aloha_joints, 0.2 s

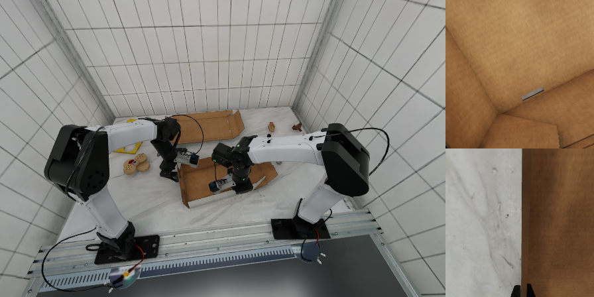R joints 59 90 57 -57 2 -47, 159 -100 50, 3 -1 -100, 98 18 3, 2. L joints -25 101 70 -58 15 82, 268 134 60, -9 -24 -97, -96 29 2, 92. Camera -164 -1 675, 66 -7 -75, -11 -99 0
[-0.431, 1.760, 1.214, -1.005, 0.258, 1.428, 1.00, 1.028, 1.564, 0.997, -0.995, 0.029, -0.824, 0.03]

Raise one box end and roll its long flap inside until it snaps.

[-0.497, 1.770, 1.232, -1.052, 0.223, 1.147, 0.99, 1.021, 1.587, 1.020, -1.000, 0.029, -0.813, 0.00]
